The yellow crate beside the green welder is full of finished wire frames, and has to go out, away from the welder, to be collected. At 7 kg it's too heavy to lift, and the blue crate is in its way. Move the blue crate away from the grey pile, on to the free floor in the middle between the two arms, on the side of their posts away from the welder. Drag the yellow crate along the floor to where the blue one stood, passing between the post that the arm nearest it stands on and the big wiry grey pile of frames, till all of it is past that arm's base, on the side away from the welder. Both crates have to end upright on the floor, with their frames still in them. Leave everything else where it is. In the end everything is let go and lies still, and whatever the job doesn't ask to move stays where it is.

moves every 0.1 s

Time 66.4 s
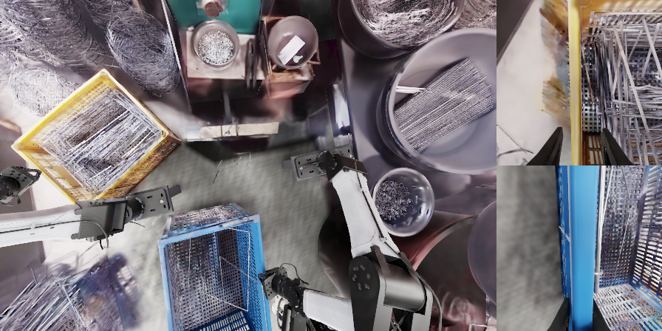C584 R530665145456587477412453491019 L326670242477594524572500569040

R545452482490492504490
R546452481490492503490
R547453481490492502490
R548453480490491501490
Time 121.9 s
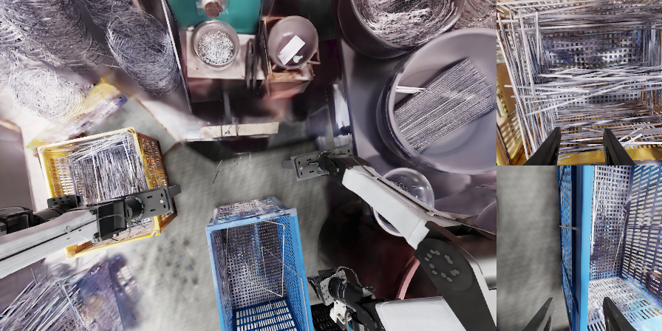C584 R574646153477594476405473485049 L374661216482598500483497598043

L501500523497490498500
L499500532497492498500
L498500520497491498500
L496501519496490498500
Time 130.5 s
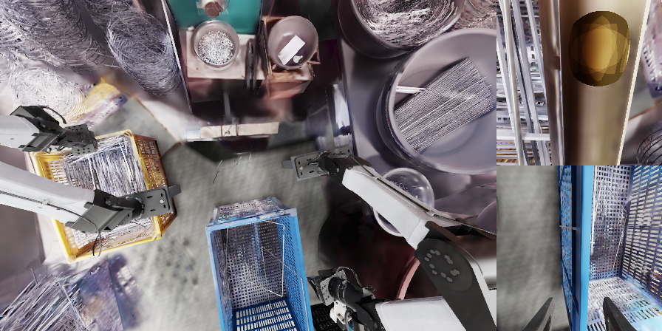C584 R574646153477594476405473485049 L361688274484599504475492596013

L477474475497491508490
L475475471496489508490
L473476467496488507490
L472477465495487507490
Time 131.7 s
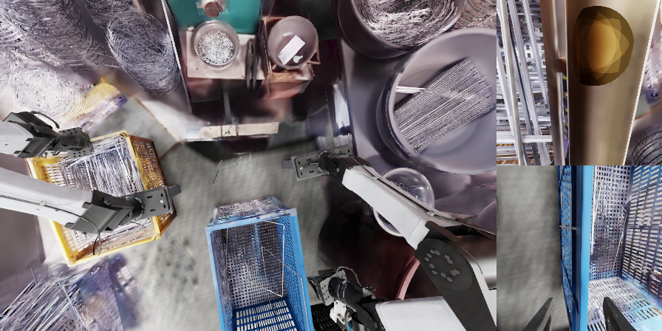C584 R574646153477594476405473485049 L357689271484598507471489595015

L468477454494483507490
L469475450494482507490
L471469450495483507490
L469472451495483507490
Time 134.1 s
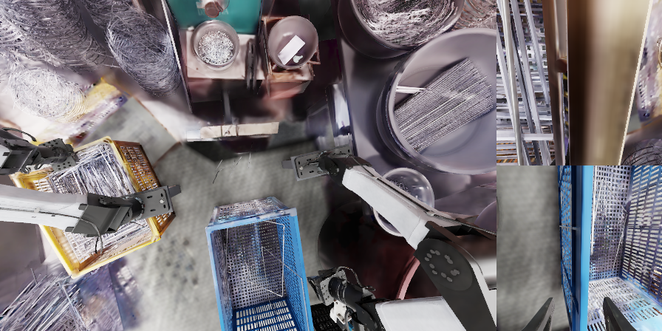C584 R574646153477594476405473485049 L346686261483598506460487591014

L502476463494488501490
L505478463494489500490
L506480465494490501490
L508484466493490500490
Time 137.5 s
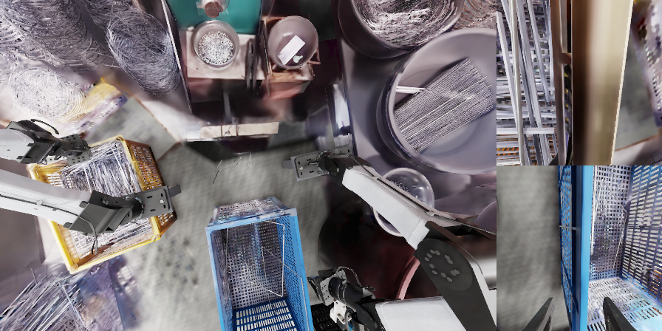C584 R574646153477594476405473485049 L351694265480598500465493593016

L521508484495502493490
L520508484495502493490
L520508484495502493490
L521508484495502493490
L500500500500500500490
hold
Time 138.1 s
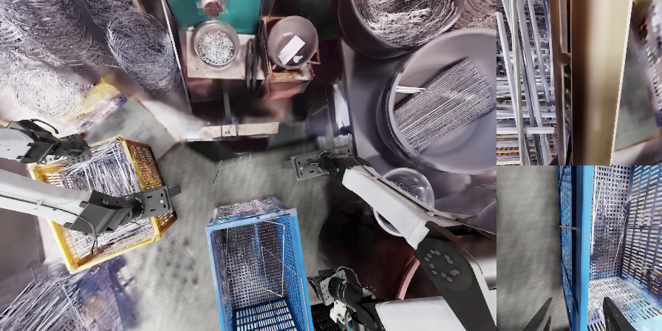C584 R574646153477594476405473485049 L351694265480598499465494593015

hold
L502501499
L502501499
L502501499
L502501499
L502501499
L502501499
L502501499
L502501499
L502501499
L494487493500498503490
L485475487498495507490
L481462481498494510490
L476448476498492513490
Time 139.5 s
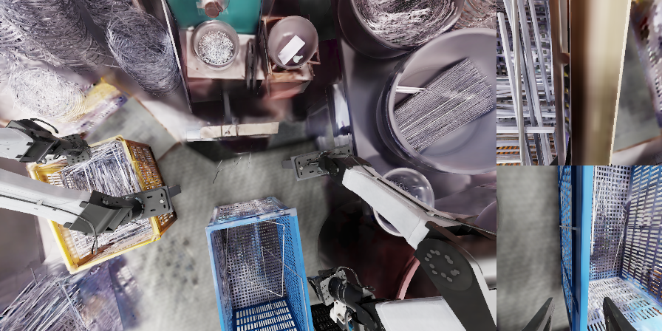C584 R574646153477594476405473485049 L351694264480598499465494593014

L474442473499492514490
L474441471498491514490
L476451470497490512490
L478460469496490511490
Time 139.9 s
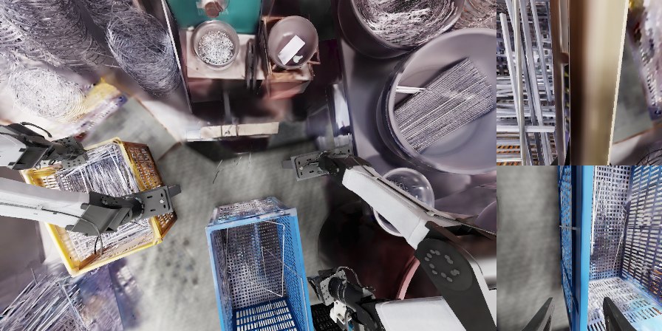C584 R574646153477594476405473485049 L352687262479598502465490593014

L479467467495489509490
L481472465494488508490
L479475462493487507490
L478477458493485507490
L477478455493484507490
L475479452493483506490
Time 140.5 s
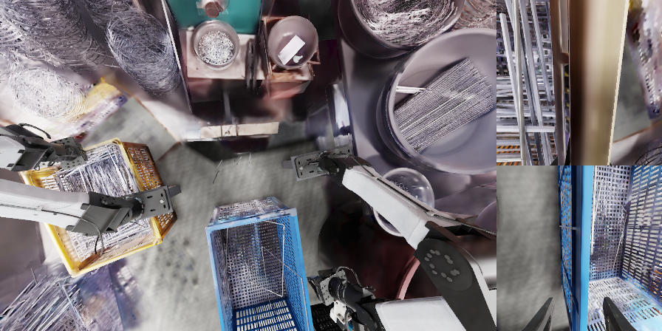C584 R574646153477594476405473485049 L352687262479598503465489593014

L474479449493483506490
L472479447492482506490
L470476438492479507490
L471472441494481508490
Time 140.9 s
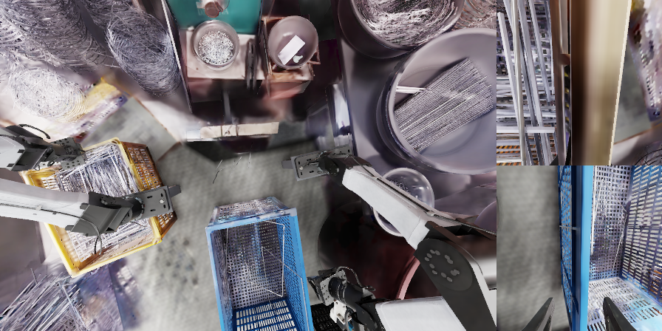C584 R574646153477594476405473485049 L350688261479598503463489592015

L471475443493481507490
L473477439491480507490
L476472440493481507490
L476474441492481507490
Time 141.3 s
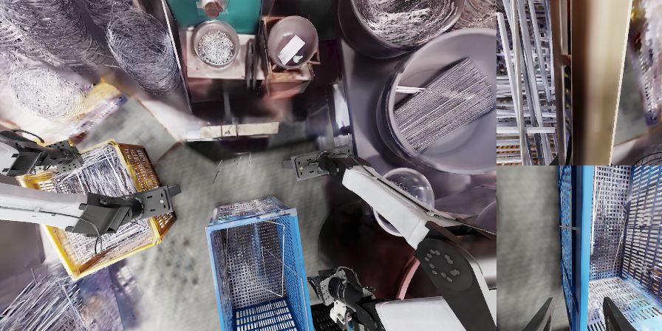C584 R574646153477594476405473485049 L347688259479598503461489591015

L481475444491482506490
L484472437491480505490
L488465443493484505490
L492470449492485504490
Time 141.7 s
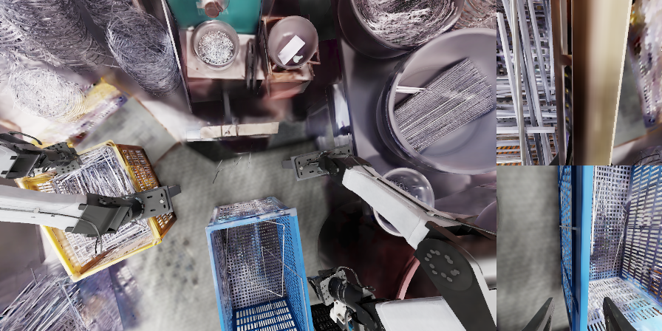C584 R574646153477594476405473485049 L346688258479598504460488591015

L499472449490485503490
L506467452492488503490
L508472455491489502490
L510479459490490501490
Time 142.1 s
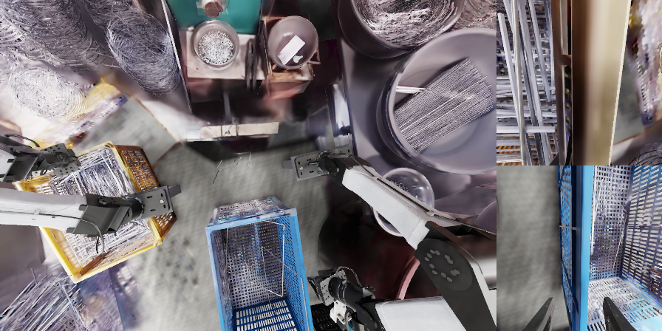C584 R574646153477594476405473485049 L347685256478597506460486590015

L512481460490491501490
L516482460489491501490
L518483461489492501490
L521485461489493500490
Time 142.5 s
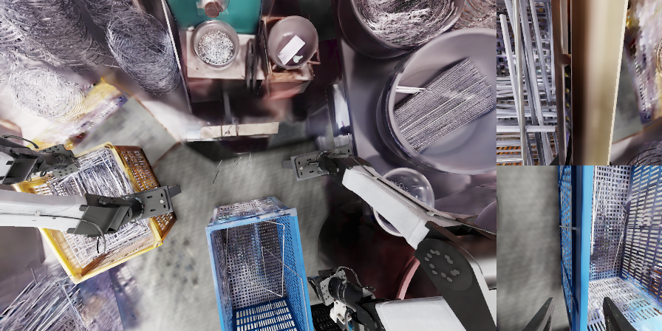C584 R574646153477594476405473485049 L348683255476597506460485590015

L523487462488493500490
L528487458488493499490
L530480458490494500490
L538473449489494499490
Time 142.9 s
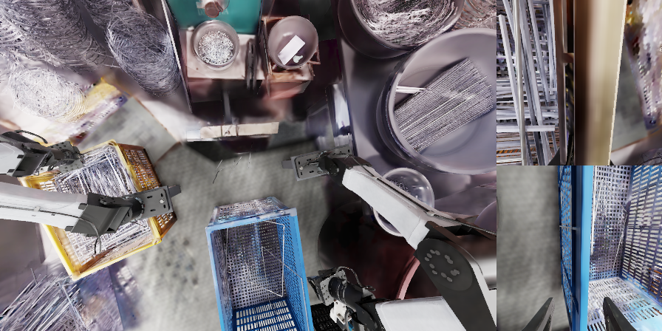C584 R574646153477594476405473485049 L348688258475597504461486591016

L536466449491495499484
L533473449489494497485
L535464449492495498484
L534457445493494499490
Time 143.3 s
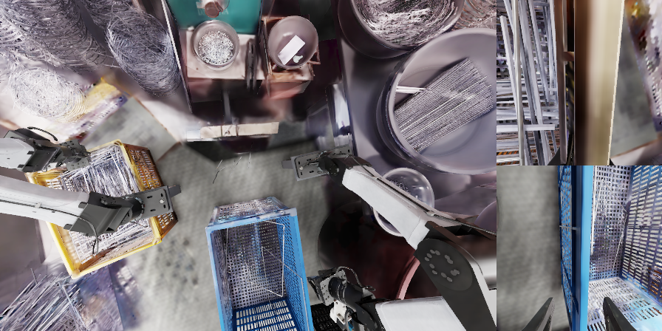C584 R574646153477594476405473485049 L350694260476597499463492593017

L533452443495493499490
L531444437497492500490
L500500500500500500487
L500500500500500500486
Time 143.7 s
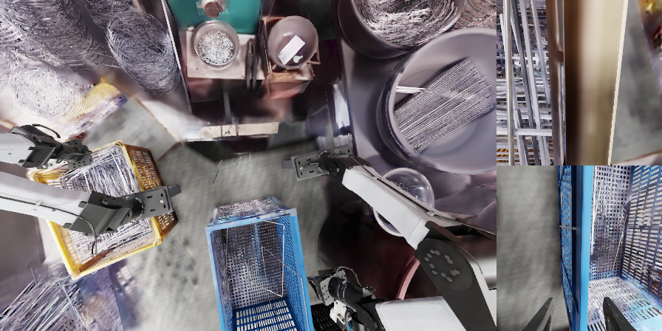C584 R574646153477594476405473485049 L350695259479598492463499593014

L501489491502498501487
L502488495505500502490
L502489496504500502490
L500489498503500502490
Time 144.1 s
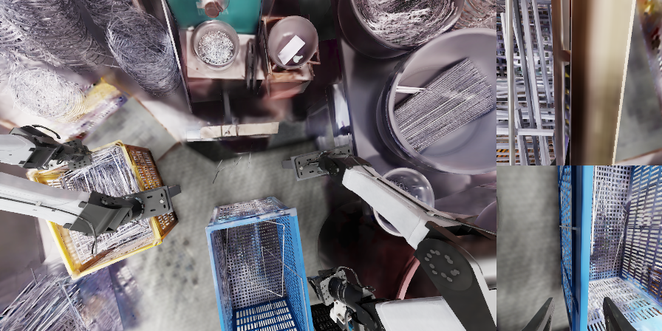C584 R574646153477594476405473485049 L350695259478597494462497592014

L499489498
L500489497
L493476489499498504490
L486465481497496508490
L481452475498494511490
L475438469498492515490
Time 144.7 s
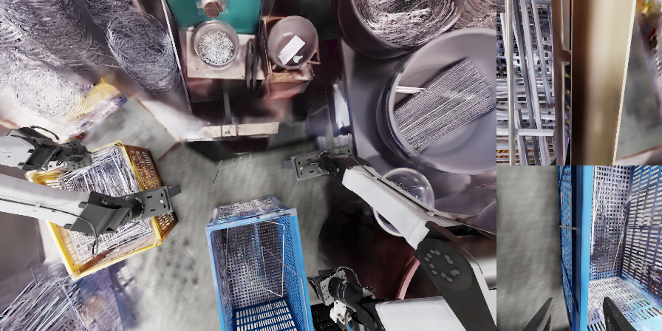C584 R574646153477594476405473485049 L351693258477597497462494592014

L474436468499492516490
L472439468499491517490
L474451468498489515490
L474459469497488514490
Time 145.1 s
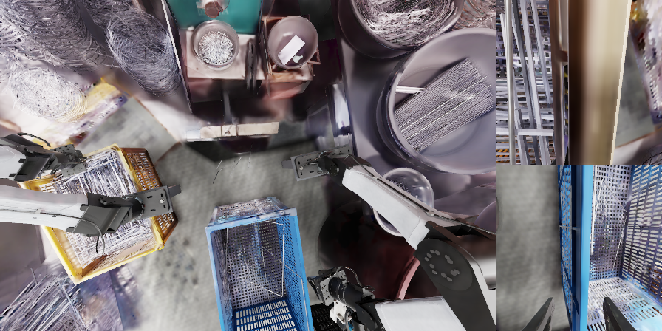C584 R574646153477594476405473485049 L352685255475597502463488592014

L474467470496487513490
L474471469496486512490
L474474466496485511490
L474475463496484510490
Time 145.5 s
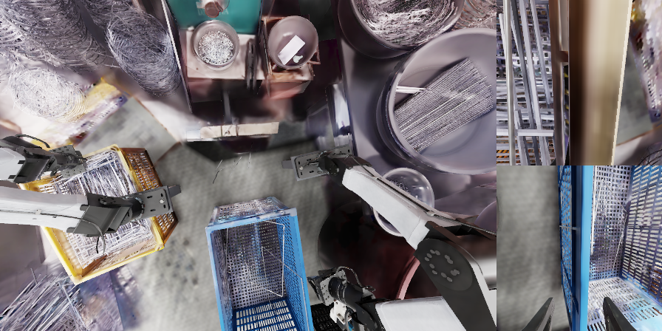C584 R574646153477594476405473485049 L352685255475597504463487592014

L473476461495483510490
L472477459495482510490
L471477457495482509490
L470478455495481509490
L469478453495480509490
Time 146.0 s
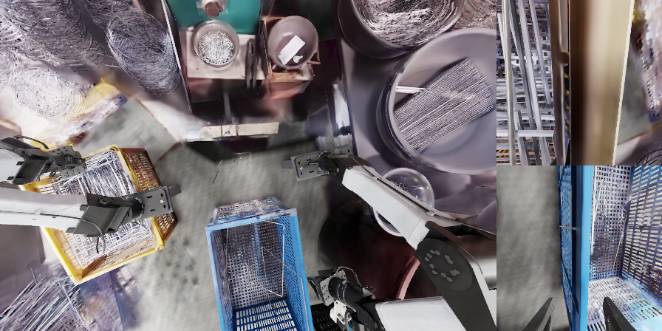C584 R574646153477594476405473485049 L351686254476597504463487592014

L470479452495480509490
L467473445495478510490
L468469445497478510490
L469473447496479510490
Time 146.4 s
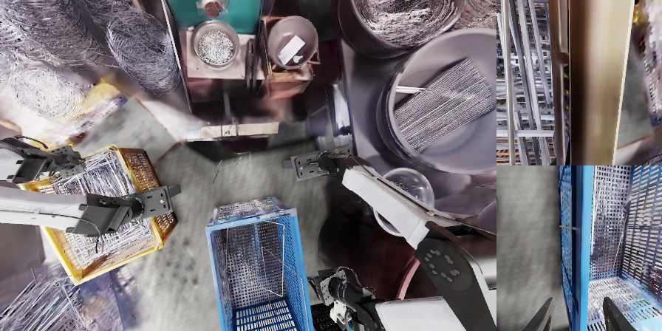C584 R574646153477594476405473485049 L350688254476597502462488592014

L470471442496477510490
L472466445498479510490
L472471450496480509490
L475471450495480508490
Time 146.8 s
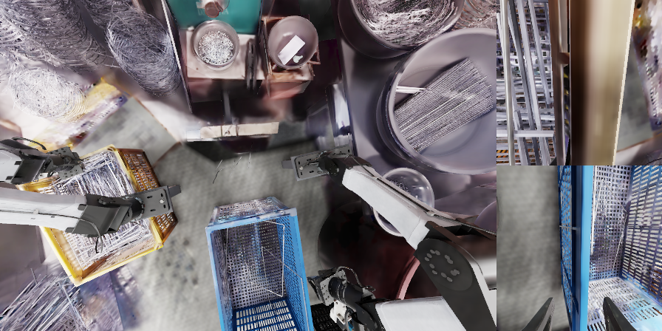C584 R574646153477594476405473485049 L348687253476597503460488591015

L480463458497484509490
L482464465497486508490
L488469469496488507490
L492470473496490506490
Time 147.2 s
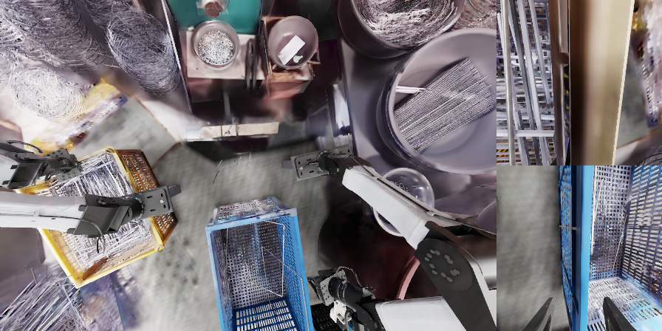C584 R574646153477594476405473485049 L349685251475597504460486590014

L494470474496491506490
L495470476496491506490
L497472477496492506490
L500474478495492506490
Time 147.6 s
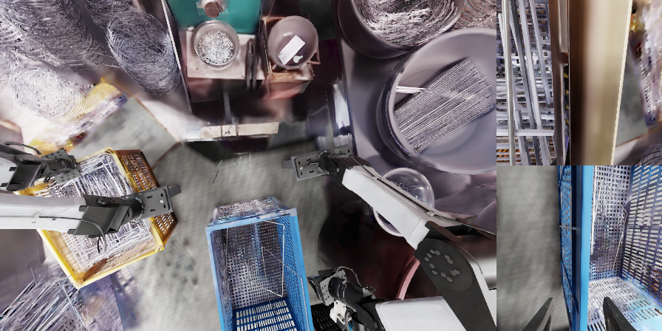C584 R574646153477594476405473485049 L349683250475597505460485590014

L502475479495493506490
L504477479495494505490
L506478480495494505490
L508480480495495504490
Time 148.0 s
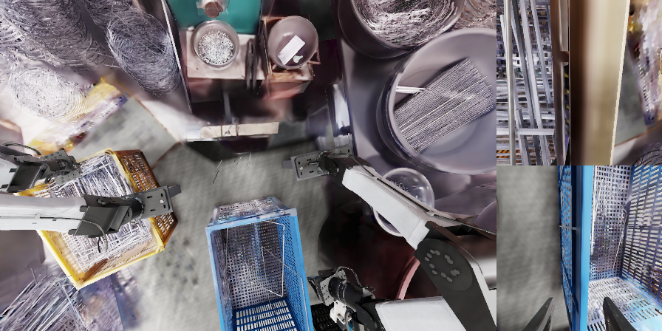C584 R574646153477594476405473485049 L350682250473596506460484590014

L510480481495495504490
L512481481495495503490
L513483481495496503490
L515484482495496502490
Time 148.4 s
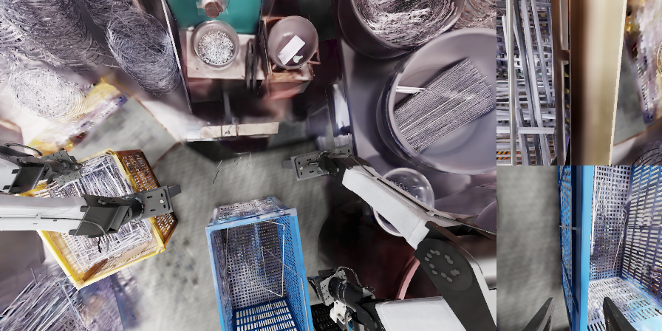C584 R574646153477594476405473485049 L351681250471596506461483591014

L516484482495496502490
L517485481495497501490
L518486481495497501490
L518485480495497501490
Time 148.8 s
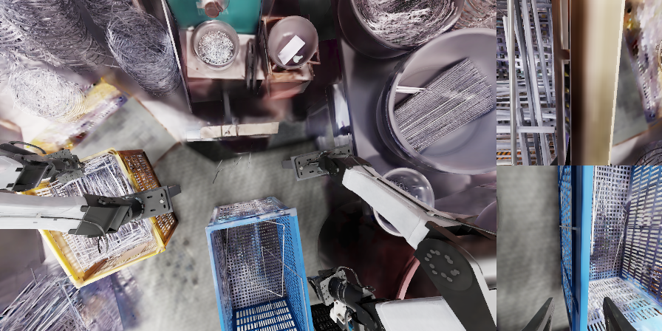C584 R574646153477594476405473485049 L352681251471596506463483591014

L522484478497497501490
L524485476496497501490
L525480473498498501490
L521489477497498500490
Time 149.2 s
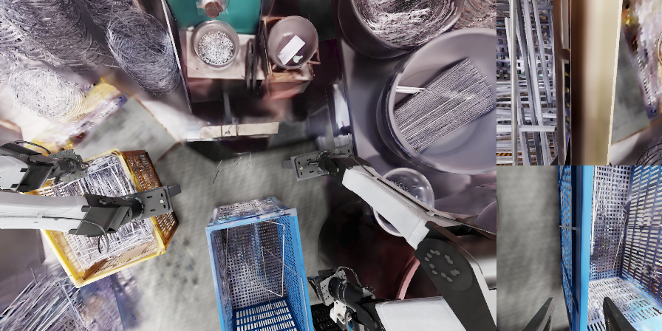C584 R574646153477594476405473485049 L355681252471595506465484592014

L521494475497497499490
L522490474498497500490
L521493476498498499490
L522496477497498499490
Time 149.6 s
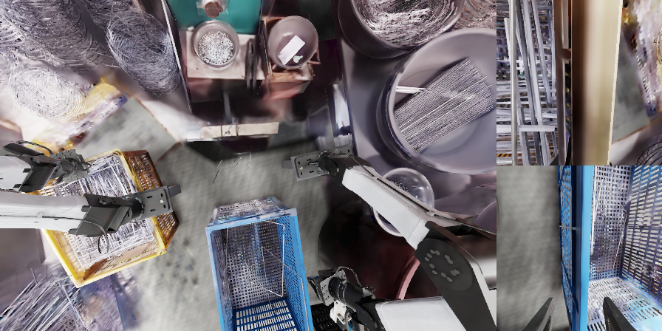C584 R574646153477594476405473485049 L356681252469595508466482592015

L520495476496498499490
L516494475495497500490
L513499472490496500490
L511504469486495500490
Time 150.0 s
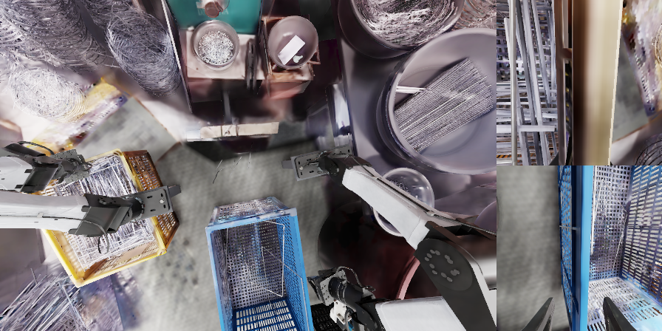C584 R574646153477594476405473485049 L356681252469595508466481592015

L512514469482496498490
L514523469478496496490
L516523473480498495490
L518519473482499495490
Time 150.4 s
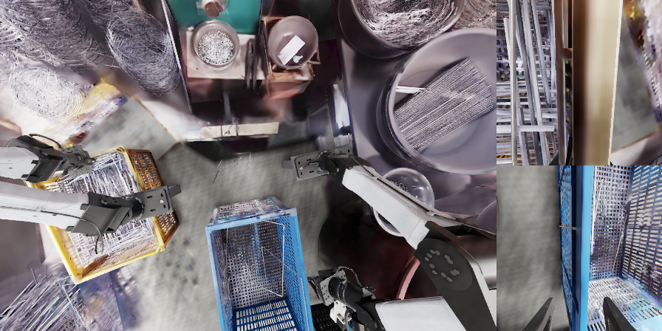C584 R574646153477594476405473485049 L355688255471596502466487593016

L518512473485499495490
L518508472487499495490
L516503473489500495490
L515500475491500495490
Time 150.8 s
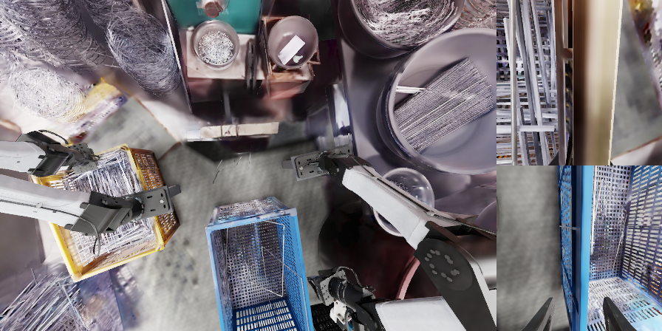C584 R574646153477594476405473485049 L356692257472596500467491594016

L515500477493500495490
L516500479494501495490
L516500482495502495490
L516500484496502494490
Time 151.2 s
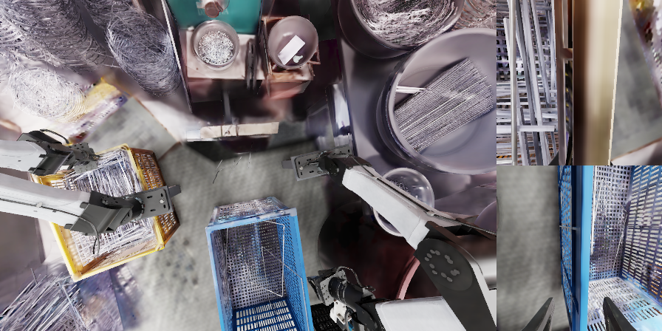C584 R574646153477594476405473485049 L356693257472596499467491594016

L516500484496502494490
L516499484497502495490
L515497483497502495490
L515497483497502495490
L515497483497502495490
L500500500500500500490
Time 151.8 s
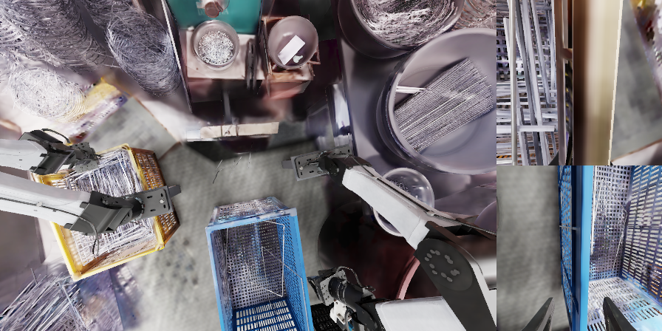C584 R574646153477594476405473485049 L356693257473596499468492594016

hold
L500499500
L502496498
L504497496
L504497496
L504497496
L504497496
L504497496
L504497496
L504497496
L504497496
L504497496501500499514
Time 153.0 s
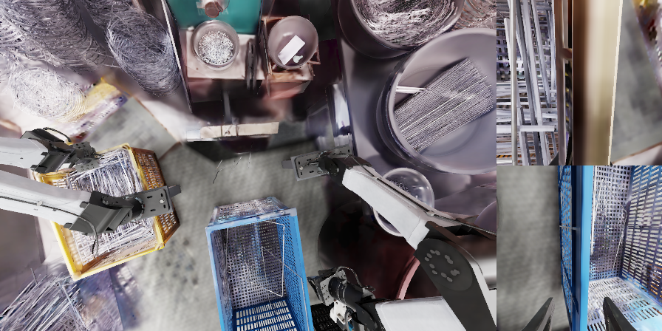C584 R574646153477594476405473485049 L356694258473596497468493594016

L504497496501500499513
L503501496500500495512
L500505499500500491500
L499504499499501488500
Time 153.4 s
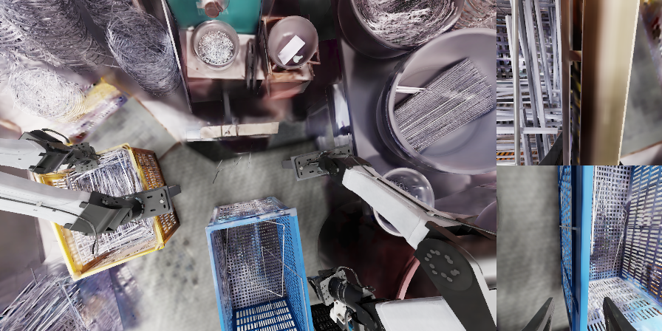C584 R574646153477594476405473485049 L356694257476597498466494594027

L502505499498501486500
L508507497498502488472
L513509495498502490472
L511508499500502493487
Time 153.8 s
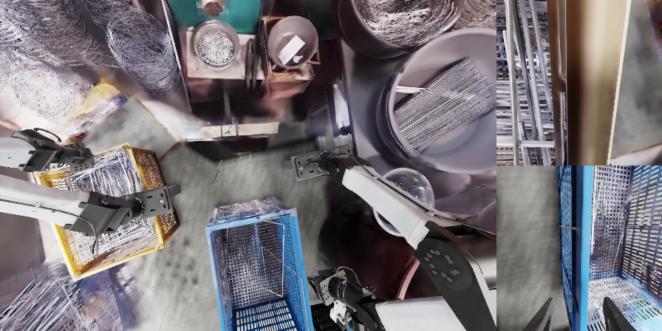C584 R574646153477594476405473485049 L354695257482598495466499594013

L510508500501501495487
L510508500501501495487
L507496492499499497490
L504486483496497498490
L502473476497495501490
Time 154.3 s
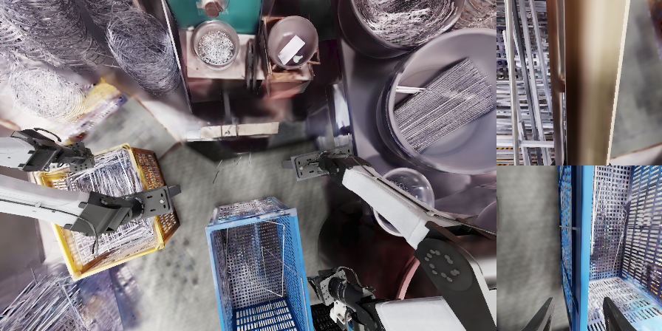C584 R574646153477594476405473485049 L354695257483598495467499594014

L500462470498494503490
L496457467500493505490
L494454462499492505490
L492462463497491505490
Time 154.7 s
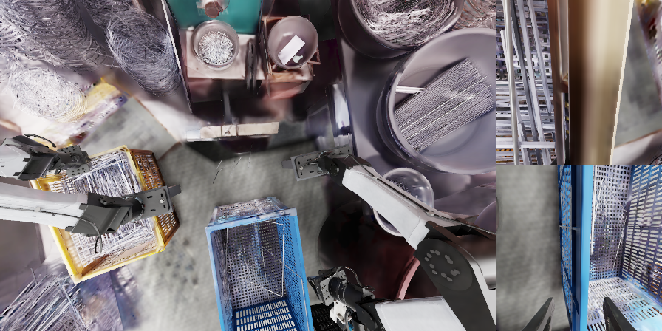C584 R574646153477594476405473485049 L355689254480598502467491594014

L490470463495490505490
L487477462493489505490
L484480459492488505490
L482481457492487505490
